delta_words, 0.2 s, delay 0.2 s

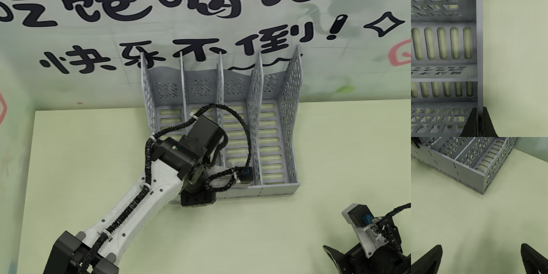R 280 911 146, -41 71 57, 82 1 58, 93. L 2 959 253, 25 97 2, 7 1 -100, 6. Camera 1050, 0 93 36, 100 0 0

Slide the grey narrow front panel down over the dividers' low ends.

R right 0 tipaway 0 open 1 L right 17 near 15 tipnear 1 cw 1 close 6
